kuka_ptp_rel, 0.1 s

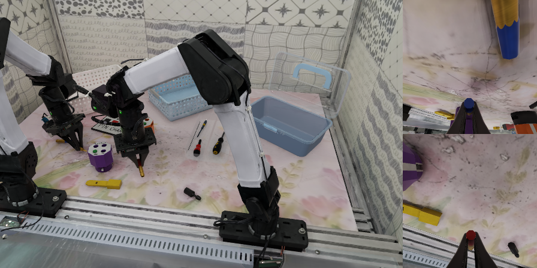R joints 71 111 83 -60 4 41, 132 36 67, 5 0 -100, 48 -88 3, 10. L joints 2 91 47 -54 17 -67, 212 264 34, -14 -31 -94, 94 -34 -3, 10. Camera -486 -237 638, 80 13 -59, 16 -99 0

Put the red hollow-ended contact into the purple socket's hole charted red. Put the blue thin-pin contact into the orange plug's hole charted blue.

R: PTP_REL {A1 1.40, A2 -0.31, A3 0.26, A4 2.06, A5 3.01, A6 0.29}
R: GRIP(0.0)
L: GRIP(0.0)
